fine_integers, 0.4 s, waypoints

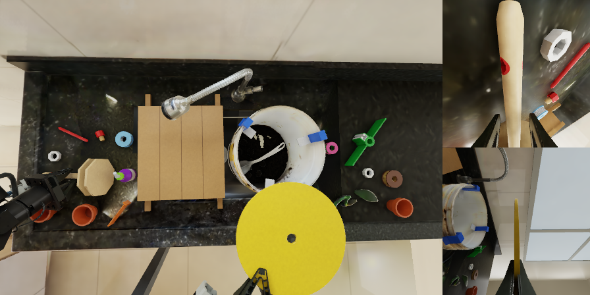R 261 -106 296, 96 -26 0, 0 0 100, 5. L 431 395 38, 50 -25 -83, 87 10 49, 37. Camera 459 -10 692, 8 -7 -99, -1 -100 6
26055,-10623,29616,13274,10108,10121,496,43077,39477,3770,17887,18415,2306,3655

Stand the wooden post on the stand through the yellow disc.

26062,-10593,29624,13259,10145,10076,0,42948,39755,3745,17987,18565,2405,3235
